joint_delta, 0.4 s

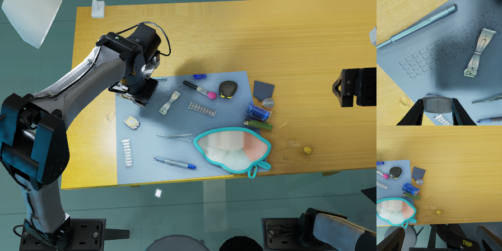R joints -13 76 98 -84 -7 -13, 276 -350 296, 46 3 -89, 3 -100 -1, 92. L joints -28 117 95 -65 1 -5, 354 120 67, 4 -3 -100, -41 -91 1, 37. Camera 2 0 839, 33 -1 -94, 0 -100 1

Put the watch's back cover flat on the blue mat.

L512600625437499330497
